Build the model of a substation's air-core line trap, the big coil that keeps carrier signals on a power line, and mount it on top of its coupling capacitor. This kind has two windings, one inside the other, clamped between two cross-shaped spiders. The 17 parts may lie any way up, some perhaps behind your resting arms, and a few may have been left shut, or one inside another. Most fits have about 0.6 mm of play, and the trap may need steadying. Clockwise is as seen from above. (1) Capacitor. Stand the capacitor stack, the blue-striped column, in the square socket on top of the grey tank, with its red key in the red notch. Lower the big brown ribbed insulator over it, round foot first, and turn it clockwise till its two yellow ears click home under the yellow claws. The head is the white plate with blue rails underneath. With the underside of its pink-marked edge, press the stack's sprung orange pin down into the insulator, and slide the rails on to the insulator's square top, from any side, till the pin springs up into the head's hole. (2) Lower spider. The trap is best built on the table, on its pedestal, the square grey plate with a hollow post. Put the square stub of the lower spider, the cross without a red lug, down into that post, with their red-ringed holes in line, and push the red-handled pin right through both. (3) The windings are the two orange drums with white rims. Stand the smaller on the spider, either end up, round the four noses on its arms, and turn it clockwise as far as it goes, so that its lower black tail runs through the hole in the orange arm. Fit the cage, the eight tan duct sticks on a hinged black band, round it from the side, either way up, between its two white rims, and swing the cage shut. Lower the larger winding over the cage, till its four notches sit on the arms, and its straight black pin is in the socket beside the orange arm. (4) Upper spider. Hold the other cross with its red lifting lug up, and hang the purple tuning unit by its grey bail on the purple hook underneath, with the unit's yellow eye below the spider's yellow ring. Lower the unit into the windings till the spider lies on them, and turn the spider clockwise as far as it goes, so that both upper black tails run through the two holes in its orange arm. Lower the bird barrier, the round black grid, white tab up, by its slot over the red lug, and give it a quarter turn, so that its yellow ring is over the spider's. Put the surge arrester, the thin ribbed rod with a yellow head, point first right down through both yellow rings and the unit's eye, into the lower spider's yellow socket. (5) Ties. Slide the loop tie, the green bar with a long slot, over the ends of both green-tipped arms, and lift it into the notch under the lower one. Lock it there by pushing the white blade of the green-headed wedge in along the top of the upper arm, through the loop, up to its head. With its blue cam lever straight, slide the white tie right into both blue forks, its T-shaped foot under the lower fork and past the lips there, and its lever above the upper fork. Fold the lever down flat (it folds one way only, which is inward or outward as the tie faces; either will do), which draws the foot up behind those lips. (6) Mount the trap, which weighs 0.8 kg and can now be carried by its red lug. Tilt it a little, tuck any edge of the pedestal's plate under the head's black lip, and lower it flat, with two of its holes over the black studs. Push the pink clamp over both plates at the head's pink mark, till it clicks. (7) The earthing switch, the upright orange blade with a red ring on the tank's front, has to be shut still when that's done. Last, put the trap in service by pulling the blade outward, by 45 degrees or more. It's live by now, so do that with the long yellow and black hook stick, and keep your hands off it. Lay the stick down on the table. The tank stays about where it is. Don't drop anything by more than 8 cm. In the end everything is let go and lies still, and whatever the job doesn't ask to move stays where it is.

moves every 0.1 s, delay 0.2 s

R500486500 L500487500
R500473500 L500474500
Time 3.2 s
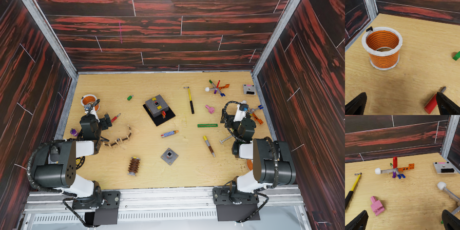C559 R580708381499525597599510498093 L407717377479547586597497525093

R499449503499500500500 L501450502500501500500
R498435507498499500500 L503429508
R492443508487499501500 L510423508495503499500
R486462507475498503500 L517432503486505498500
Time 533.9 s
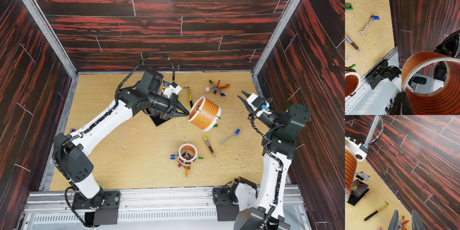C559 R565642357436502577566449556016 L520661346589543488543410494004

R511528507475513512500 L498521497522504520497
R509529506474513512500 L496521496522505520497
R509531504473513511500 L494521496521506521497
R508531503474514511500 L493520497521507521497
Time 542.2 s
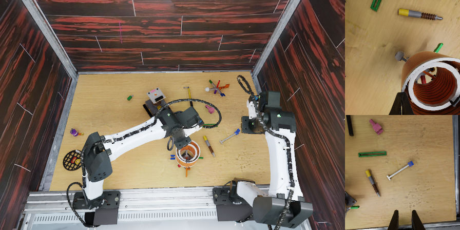C559 R581681343502593537600499496016 L515701335523596514549501413004

L499502500
hold
hold
hold
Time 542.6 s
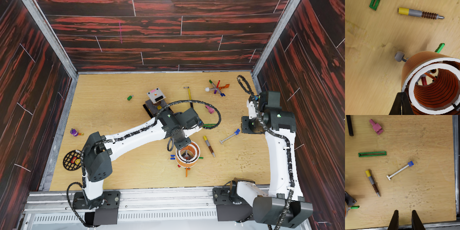C559 R581681343502593537600499496016 L515703335523596514549501413004

L499501501
hold
L500502501
L500503501500498500497
L500504501
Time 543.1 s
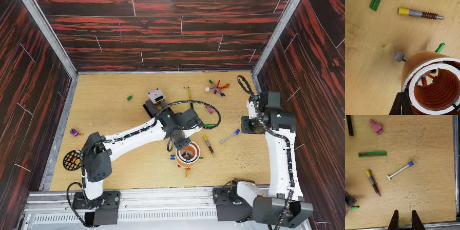C559 R581681343502593537600499496016 L515703335523596514549501413004

L500505501
L500506501
L500506501
L500505501
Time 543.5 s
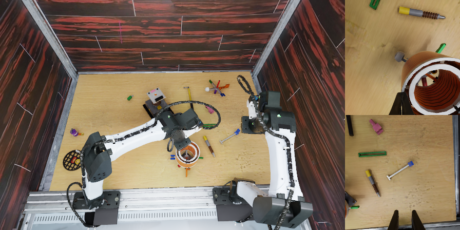C559 R581681343502593537600499496016 L514704335523596514550501413004

L500504501
L500503500
L500503500
L500503500
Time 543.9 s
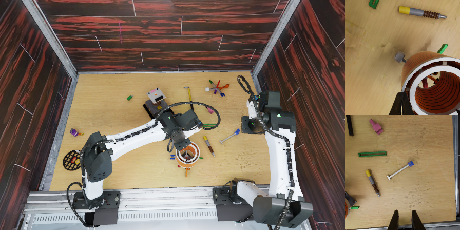C559 R581681343502593537600499496016 L515705335523596514550501414004

L500502501
L500502501
L499502501
hold
hold
L500502501
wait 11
L495502498499500502497
L491503495497500504497
L491503495498500504514
L491503495498500504505
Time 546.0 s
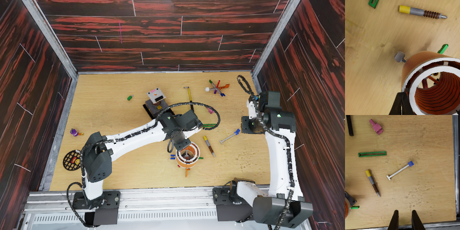C559 R581681343502593537600499496016 L515705335523596514551501414004

L491503495498500504500
L492502494497500504500
L492502494497501504500
L493502494497501504500
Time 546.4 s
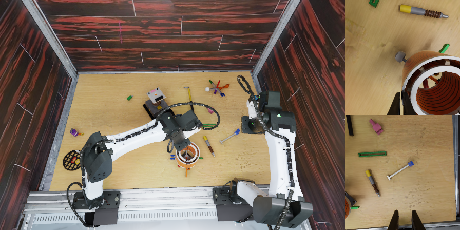C559 R581681343502593537600499496016 L514706335522596515551501414007

L493502495498501503500
L494495495498501503500
L494489495498501503500
L493478495498501503500
L495467496
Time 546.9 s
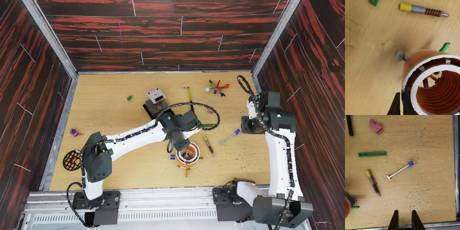C559 R581681343502593537600499496016 L514706335521597514551501414007

L495473496
L493486495498501503500
L491498493497501505500
L492500494497501504500
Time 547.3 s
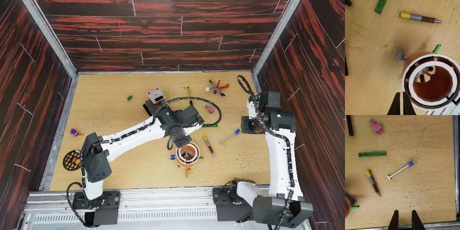C559 R581681343502593537600499496016 L514697335523596515551501414007

L494499495498501503500
L496499496498501502500
L496499496498501502500
L496499496498501502500
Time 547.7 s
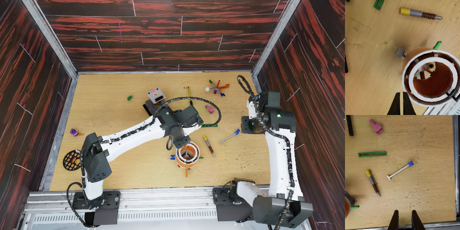C559 R581681343502593537600499496016 L513698335521597514551501414007

L496499496498501502500
L496499496498501502500
L497499497
L498498498
L500498499
L501498499
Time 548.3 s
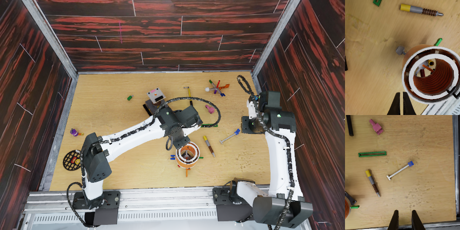C559 R581681343502593537600499496016 L512698334520597513551501414007

L501498499
L502498499
L502498499
L502498500
L502498500
L502499500
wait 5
R502496511501502499518 L490494504499498501500
R503491523502503499518 L478489510498495502500
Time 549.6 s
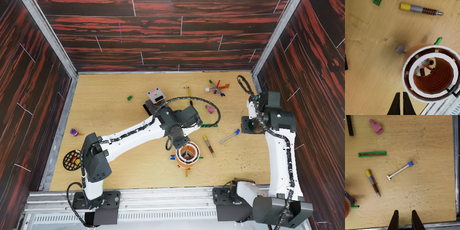C559 R581681343502593537600499496016 L512697334519597513551501414007

R504492536504505498510 L468486516498492502500
R506495544505507497500 L462482522500490500500
R507498547506508496500 L461479522501490499500
R507497535506507496500 L473484512501494499500
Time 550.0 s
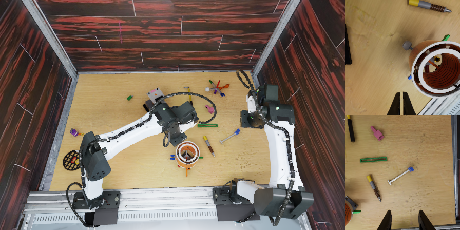C559 R581680349502593537600499495033 L507696338517598512556501417007

R507497536507507496500 L471491509500494500500
R506498539508508496500 L468496510499493501500
R505500548509508496500 L461495513500491501500
R505501539507507497500 L468494511500493500500
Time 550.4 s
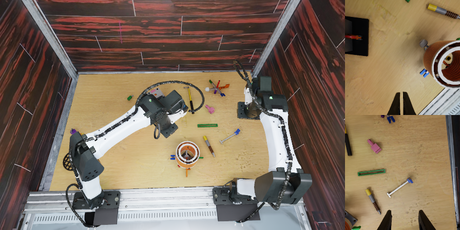C559 R581681360507592539600497491033 L498690344518597516564501423007

R505501539508507497500 L467494509500493500500
R504500542509508497500 L465495508500493500500
R502502549510508497500 L459496510500491500500
R502502539509507497500 L467497507500493500500
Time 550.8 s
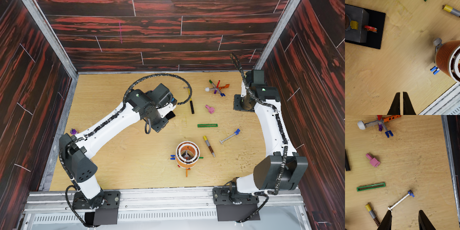C559 R581683371510590542599495486033 L488687348518597519571501429007

R502504539509508497500 L468497505500493500500
R501503541510508497500 L466498504500492500500
R499506548511509497500 L459498505500490500500
R500505538509507498500 L467498503500492500500
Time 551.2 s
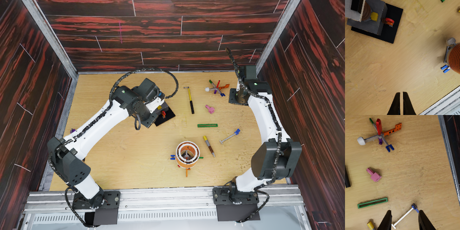C559 R580686382514588546598494482033 L478685352517596522577501437007

R500506538510508498500 L467498501500492500500
R499504540511508498500 L465500499500492500500
R496507547512509498500 L458500499500490500500
R498506538510507498500 L467500499500492500500
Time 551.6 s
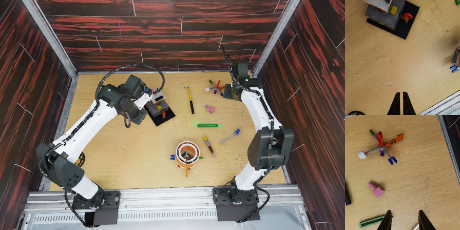C559 R577691393517586549597494477033 L467683354515596525584501445007

R498508536510508498500 L468499497500492500500
R498508538512509498500 L466502496500491500500
R494511544513509499500 L457503495500489500500
R496509536511507499500 L467502495500491500500
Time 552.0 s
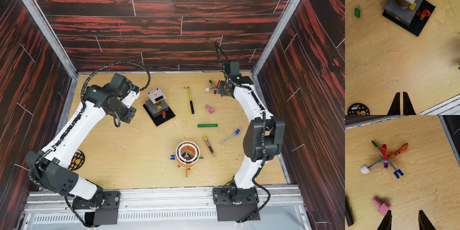C559 R574697403520583552596495472033 L456681355513595528589501455007

R496510534511508499500 L468502493501491500500
R496509536512509499500 L466503491500490500500
R494512541513509499500 L458505489500488500500
R495516538512508499500 L456503487501486499500
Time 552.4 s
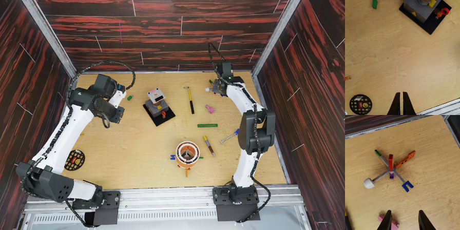C559 R571704412522580556595496468033 L444680353510595530594501466007

R499516532510507499500 L458504484501486499500
R502511529510507499500 L460505483501487499500
R506504526510506500500 L462506481501487499500
R508500522509505500500 L466508480500487499500
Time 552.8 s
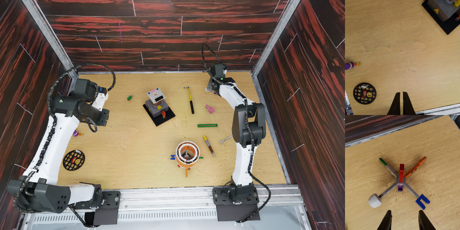C559 R568712421525577558593498464033 L429679349505594534598501483007

R509499517507504499500 L472508481500489499500
R509497515506504499500 L481508486500493500500
R507497511505503499500 L485509488499494500500
R507496509505503499500 L487509489499495500500
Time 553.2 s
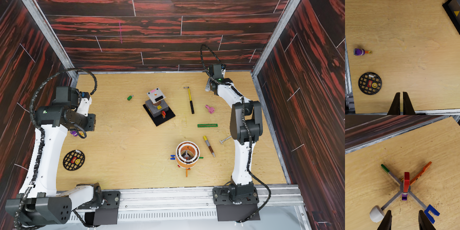C559 R567715425525575561593500463033 L418679343500593537600501498007

R507496507504503499500 L487509489499495499500
R508496507504503499500 L489508490499496499500
R508496506504503499500 L492508492499497499500
R507496506504503499500 L495508494
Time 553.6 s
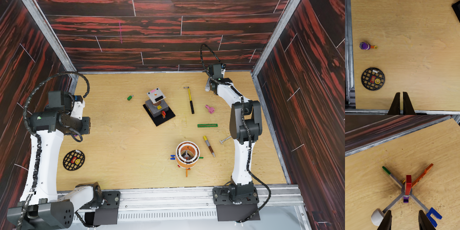C559 R567715426525575562593500463033 L414679340497593538600501505007

R507497506504503499500 L496508493498498499500
R507497506503503499500 L495507493499497499500
R508497506503503499500 L494507492499497500500
R508497506503503499500 L495507493499497499500
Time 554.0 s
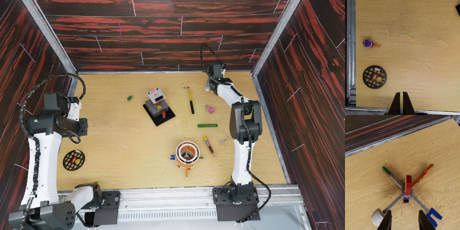C559 R567715426525575562593500463033 L412679339496592538600501508007

R508498505503503499500 L497508495
R508498505503503499500 L499508496
R508498505503503499500 L500509497
R508498505503503499500 L500508498
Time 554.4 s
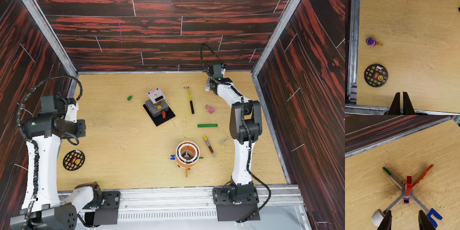C559 R567714426525574562593501463033 L410679337495592539599501511007

R508498505503503499500 L500508498
R507498504503503499500 L500508498
R506499503502503499500 L500508498
R504499502 L500508498
R502500501 L500506499
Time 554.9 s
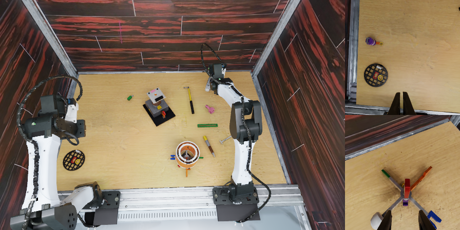C559 R568714427526573563592501461033 L410679337495592539599500511007

R501499501 L500502500
R501499502
R501498501
R501498501
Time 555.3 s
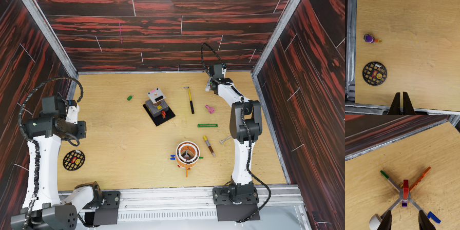C559 R569714427527573563592501460034 L410681336496593537599500511007

R501498501
R501498501
R501498501
R501498501
R501498501
R501498501
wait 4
R504508506
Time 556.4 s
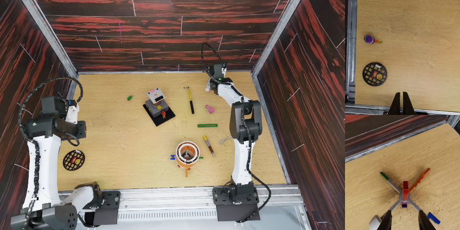C559 R569714428527573563592501460034 L410681336496593537599500511007

R506514511
R506515511
R506515510
R503510510
R502506512
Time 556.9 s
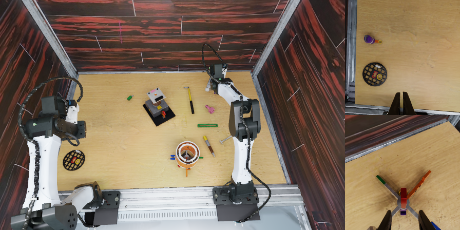C559 R571718430528573562591500458034 L410681336496593537599500511007

R500504508
R499505506501498500500
R499506506
R499507507
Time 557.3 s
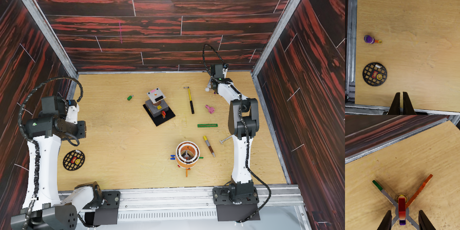C559 R573720433529572563590501457034 L410681336496593537599500511007

R500507507
R500506506
R500505505500497500500
R498503504500497500500
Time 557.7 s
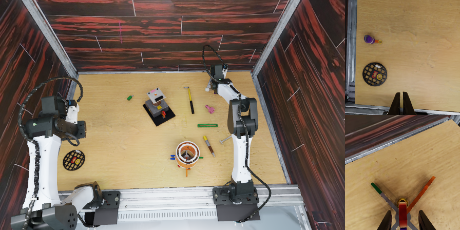C559 R573722434529572563590501457034 L410681336496593537599500511007

R497502503500497500500
R496501502499496500500
R496500502499496500500
R496501501499496500500
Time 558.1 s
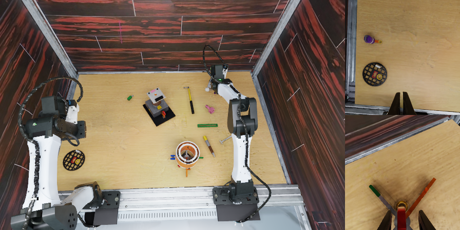C559 R574723435530572563590501456034 L410681336496593537599500511007

R496502500499497500500
R497503500499497500500
R497503500499497500500
R496503500499497500500
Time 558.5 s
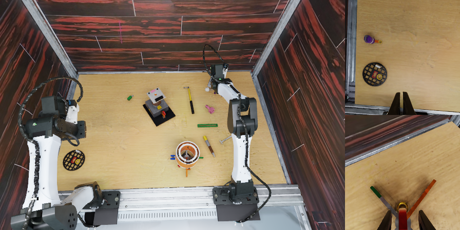C559 R574723436530571564590501457034 L410681336496593537599500511007

R497503500499497500500
R497503500499497500500
R496503500499497500500
R496503499499497500500
R496503500499497500500
R497504499499497500500
R497503499499497500500
R497504499498497500500
R496504499498497500500
R497504499498497500500
R497504499498497500500
R496504499498497500500
R497504499498497500500
R497503499498497500500
R497503499498497500500
R497503499498497500500
R496503499498497500500
R497503499498497500500
R497503499498497500500
R497503498498497500500
R497504498498497500500
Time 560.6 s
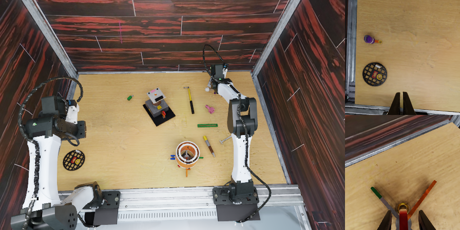C559 R574723436530571564590501457034 L410681336496593537599500511007

R497504498498497500500
R497504498498497501500
R497504498
R496504498
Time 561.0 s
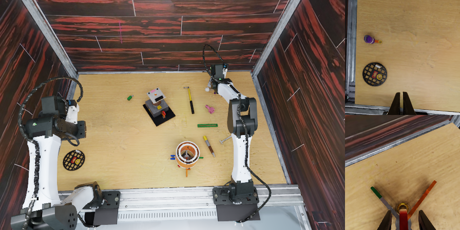C559 R574723436530571564590501457034 L410681336496593537599500511007

R496504498
R496503498
R496503498
R496503498
R496504498
R496504498
R497503498
R497503498
R497503498
R498503498
